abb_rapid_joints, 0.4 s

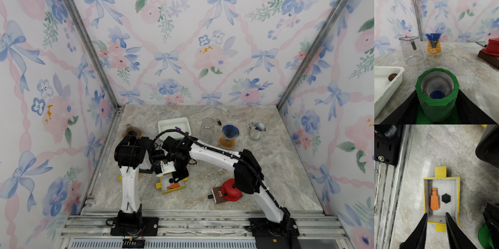R joints 59 134 119 -68 -20 -44, 196 136 69, -25 27 -93, 94 28 -18, 34. L joints -5 128 39 74 69 16, 359 113 44, 25 -96 -9, -97 -25 0, 58. Camera -120 83 879, 63 0 -78, 0 -100 1
T_ROB_R: MoveAbsJ [59.1,134.1,118.8,-68.1,-20.2,-44.5], vmax, fine, tool0;
T_ROB_R: g_MoveTo 34.1;
T_ROB_L: MoveAbsJ [-5.3,128.2,39.2,73.5,69.1,15.7], vmax, fine, tool0;
T_ROB_L: g_MoveTo 58.1;

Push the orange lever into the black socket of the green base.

T_ROB_R: MoveAbsJ [59.0,134.1,118.0,-68.3,-20.2,-44.7], vmax, fine, tool0;
T_ROB_R: g_MoveTo 33.0;
T_ROB_L: g_MoveTo 17.5;
